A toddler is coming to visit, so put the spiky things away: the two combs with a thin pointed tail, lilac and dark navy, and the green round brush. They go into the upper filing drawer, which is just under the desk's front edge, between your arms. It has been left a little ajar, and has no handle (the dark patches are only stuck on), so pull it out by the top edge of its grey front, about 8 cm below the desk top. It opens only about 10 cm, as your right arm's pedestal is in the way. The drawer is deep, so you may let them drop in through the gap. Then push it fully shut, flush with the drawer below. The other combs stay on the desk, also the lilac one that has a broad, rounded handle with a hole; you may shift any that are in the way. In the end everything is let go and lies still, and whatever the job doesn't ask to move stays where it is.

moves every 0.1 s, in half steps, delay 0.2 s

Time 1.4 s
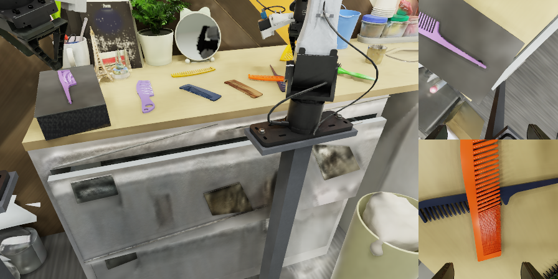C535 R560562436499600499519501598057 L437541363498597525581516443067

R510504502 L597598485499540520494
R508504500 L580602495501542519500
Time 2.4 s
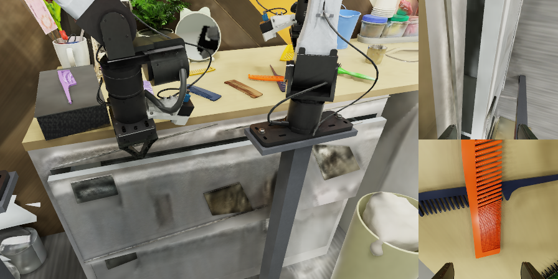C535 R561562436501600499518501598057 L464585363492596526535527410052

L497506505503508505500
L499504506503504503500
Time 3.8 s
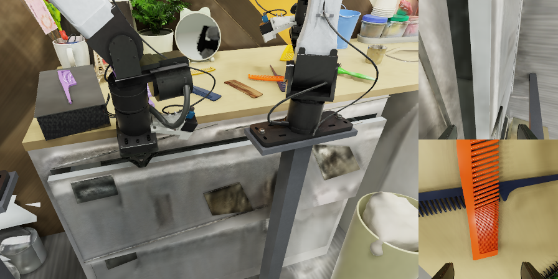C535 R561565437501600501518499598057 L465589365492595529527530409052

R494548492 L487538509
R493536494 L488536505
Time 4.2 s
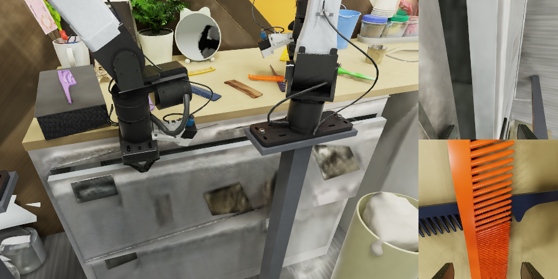C535 R561574435501600499518500598057 L464595367491595529527530408052

R496518499 L491538504
R495516497 L489538501
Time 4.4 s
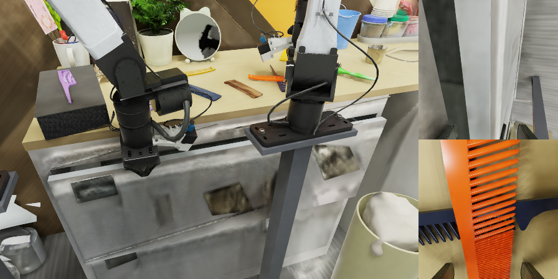C535 R561576435501600500518500598056 L464598368491595529526530408052

R493516494 L495526488
R493516494 L498514475
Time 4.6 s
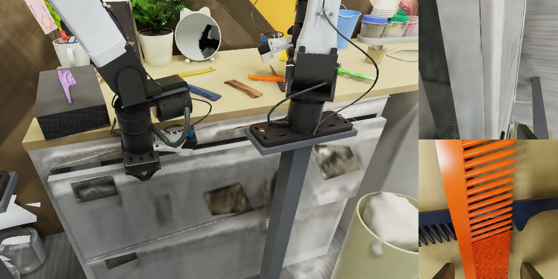C535 R561576436501600501518499598056 L464602368491595529526530408052

R493516494 L510506453
R493516494 L519502433
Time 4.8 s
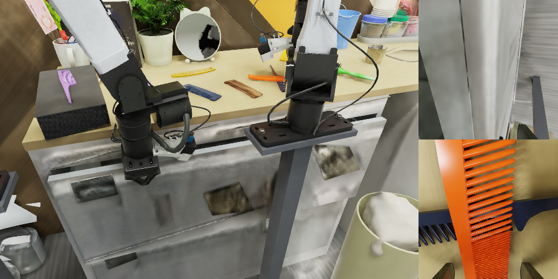C535 R561576436501600501518499598056 L463603367490595528526530408052

R493516494 L524504413
R493516494 L530504396490498498500
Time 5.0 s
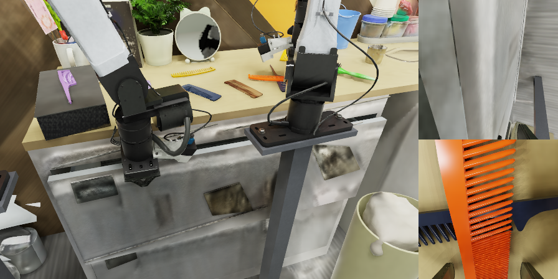C535 R561576436501600501518499598056 L463603366488594533527535410052

R493516494 L531506401487498495500
R493516494 L528506414487498495500
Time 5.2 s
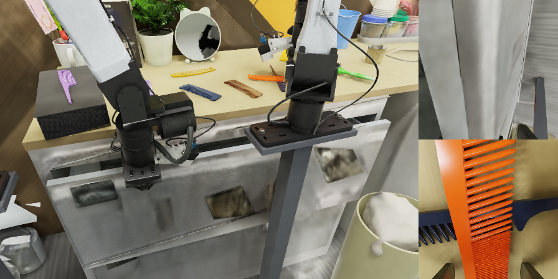C535 R561576436501600501518499598056 L465603360488593535526537411052

R493516494 L520506443487494495500
R493516494 L515506467487494495500
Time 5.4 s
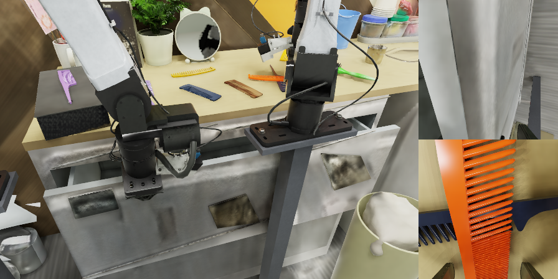C535 R561576436501600501518499598056 L467603354489593535524536410052

R494518492496498501460 L509472482489494495500
R493518494496498501460 L507436487488496497500
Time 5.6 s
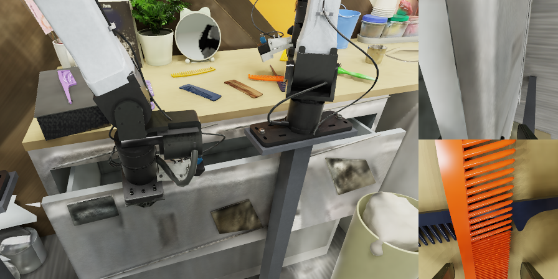C535 R561576436501600501518499598056 L467603352489594534525535410052

R494516492496498501465 L509390496488478491500
R494516492496498501466 L526352511491462477500
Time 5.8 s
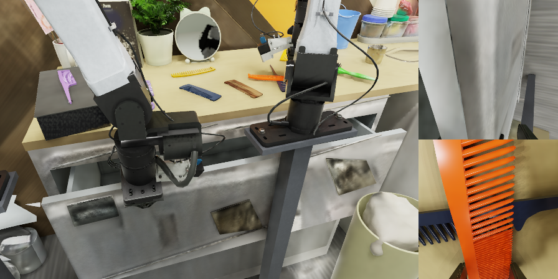C535 R561576436501600501518499598035 L464601350484594531523534409052

R494516492496498501466 L532326529496436466500
R494516492 L521318538497416464500
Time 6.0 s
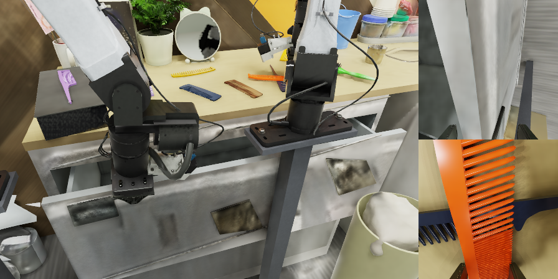C535 R561576436501600501518499598035 L463591349481594527528532409052

R494490492 L505324547499402463500
R494464492 L493332552501396461500
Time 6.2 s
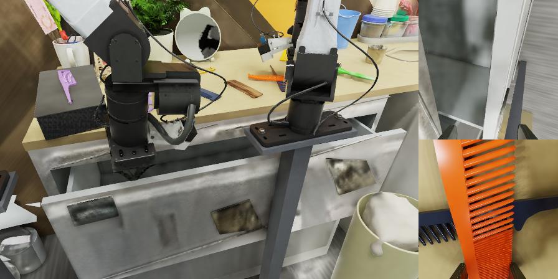C535 R561576436501600501518499598035 L463577352480595523545530416052

R486444499 L464360569503392462500
R484426516 L443384587506390460500
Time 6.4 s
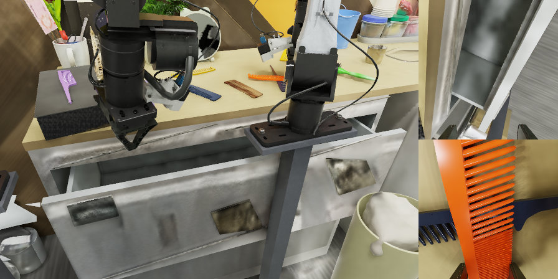C535 R561576434500600498518502598035 L461564356481596519566527430052

R489432536515500498490 L415416602507394465500
R493448537516500496490 L401436609508398469500
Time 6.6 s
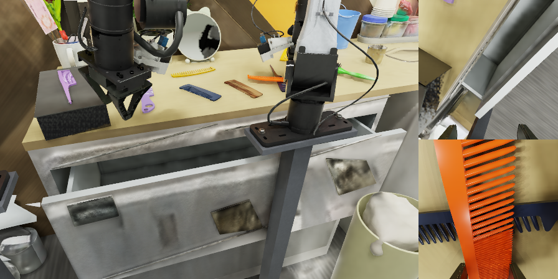C535 R560573431499600493518507598035 L456555364484597515585522452052

R493466527511500499490 L392448611511404472500
R492472523509498498490 L389450613515406475500
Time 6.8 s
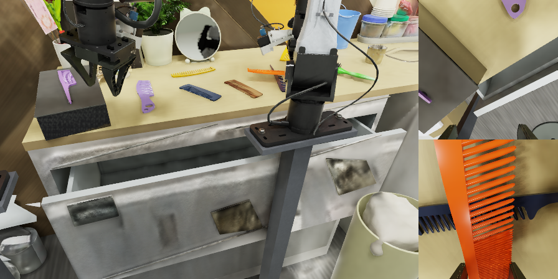C535 R560570433500600495518505598035 L447551374486598513596517479052

R494472523511498499490 L389448613518410476500
R494472523511498499490 L390446617522410477500
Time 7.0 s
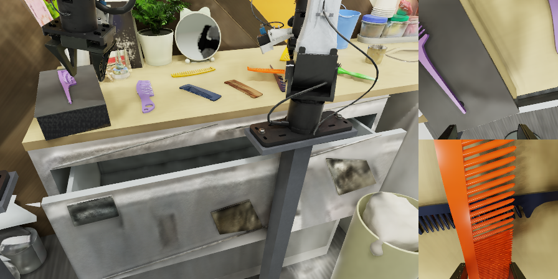C535 R560570433500600495519505598035 L436550383486598511599513506052

R495476519509498498490 L419474591517430482500
R497482512506500500490 L449506565514450487500
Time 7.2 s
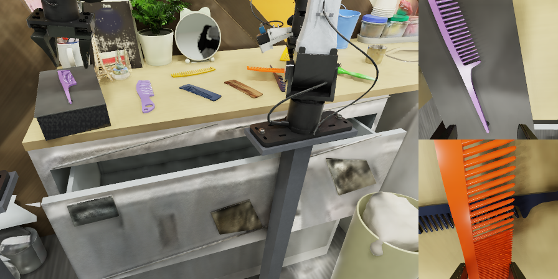C535 R559569434500600497518503598035 L425546392487598513595508530052

R497492505 L480514530504474491500
L493506511502486492500
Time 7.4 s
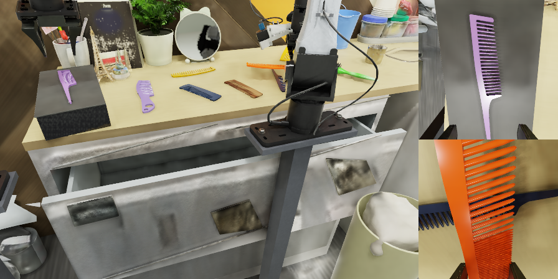C535 R559567436501600499518501598035 L420546399488598516589504545052

L498500500500492494500
L500498498500492494500
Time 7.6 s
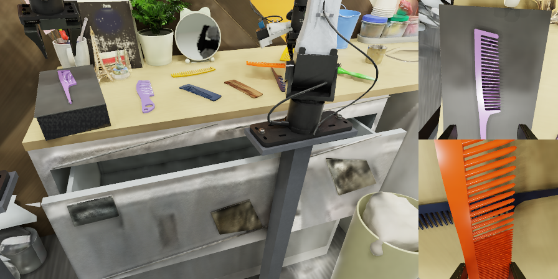C535 R559567436501600499518501598035 L419547401488598517588503548052

L499498498499494496500
L499498498499494496500
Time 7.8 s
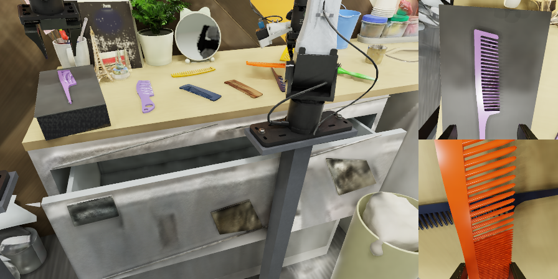C535 R559567436501600499518501598035 L419547401488598517588502548052

L499498498499494496500
hold
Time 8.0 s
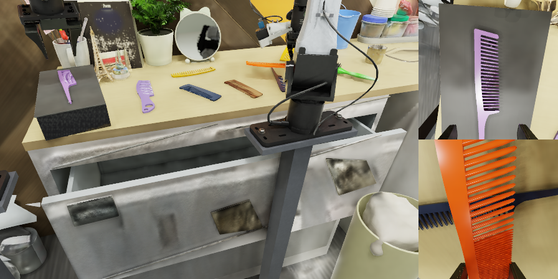C535 R559567436501600499518501598035 L419547401489598517587501549052

hold
hold
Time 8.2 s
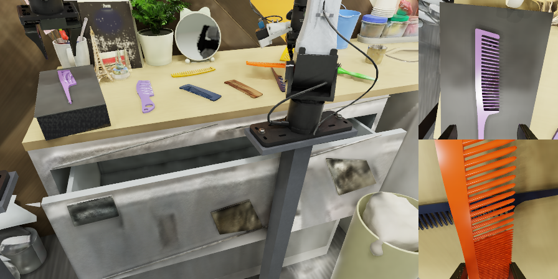C535 R559567436501600499518501598035 L419547401490598516586501550052

hold
R475500508500526500490 L498520500
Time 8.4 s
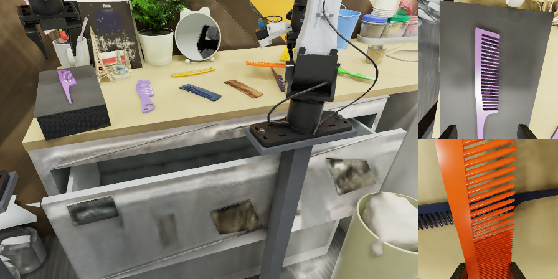C535 R559567436501600499518501598035 L419547401490598516586500551052

R451500516500554500490 L498542501
R430500524500582500490 L496560499
